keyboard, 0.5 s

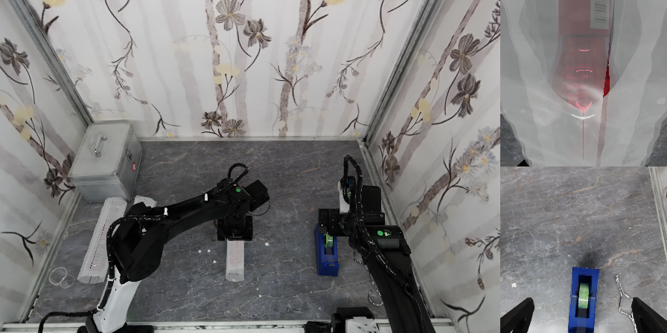R 250 698 388, -2 77 63, 100 1 2, 94. L -38 831 383, -1 100 -2, 100 1 2, 54. Camera 891, 1 78 63, 100 -1 0

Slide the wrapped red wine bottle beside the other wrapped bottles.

L> f3 x14
